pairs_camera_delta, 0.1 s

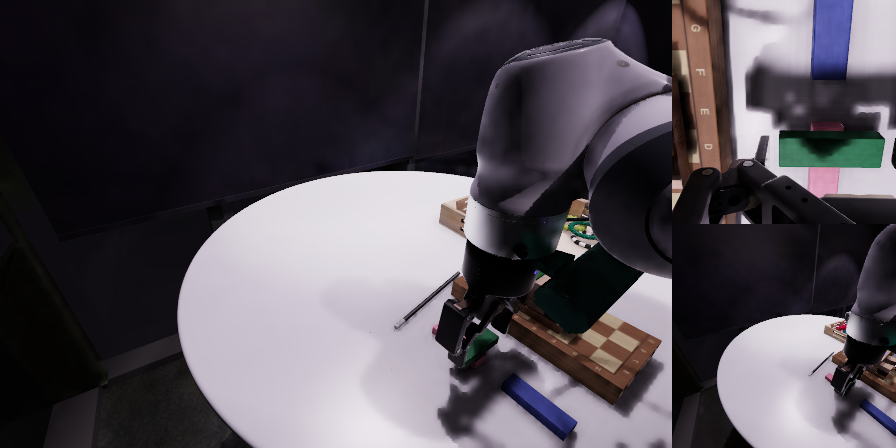R 187 160 426, 4 87 49, -84 30 -46, 88. Camera 387, -4 -87 -49

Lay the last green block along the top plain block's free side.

position x=+0 y=+5 z=+4 rotation rx=-0.1 ry=+0.1 rz=-0.2 grip=-1
